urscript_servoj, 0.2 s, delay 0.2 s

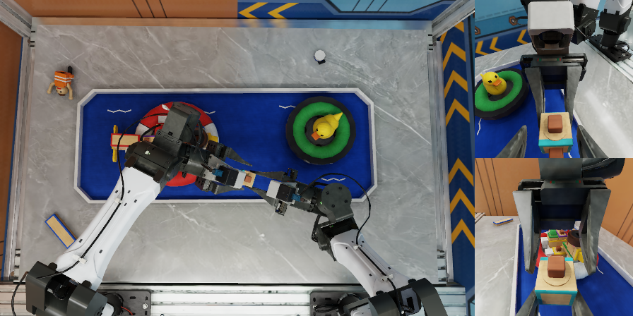R joints 20 102 32 59 -52 -14, 321 -50 138, 31 95 -10, 95 -30 10, 31. L joints -27 116 91 -43 64 73, 329 -25 164, -24 -88 -41, -94 31 -12, 52. Camera 301 -10 860, 10 -1 -100, 1 -100 1
servoj([0.3436, 1.7785, 0.5559, 1.0357, -0.9083, -0.2383]) # right
rq_move(172) # right
servoj([-0.4687, 2.0313, 1.5874, -0.7460, 1.1102, 1.2732]) # left
rq_move(113) # left

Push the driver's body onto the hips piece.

servoj([0.3440, 1.7789, 0.5588, 1.0433, -0.9013, -0.2354]) # right
rq_move(255) # right
servoj([-0.3184, 2.0675, 1.7460, -0.9924, 1.0607, 1.3559]) # left
rq_move(111) # left
